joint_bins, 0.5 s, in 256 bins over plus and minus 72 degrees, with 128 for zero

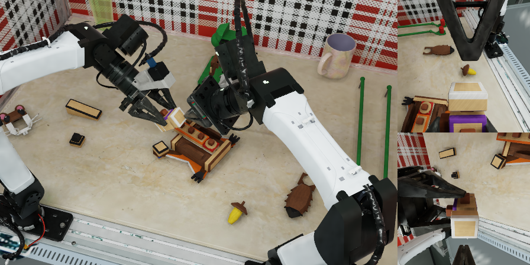R joints 43 70 76 -54 -23 67, 187 -36 275, 18 70 -69, -17 -67 -72, 2. L joints -30 86 75 -53 56 60, 210 21 231, -21 -83 -52, -97 25 0, 42. Camera -397 -216 952, 62 17 -77, 27 -96 0

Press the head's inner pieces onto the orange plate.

131 131 125 136 131 131 4 128 128 128 128 128 128 0
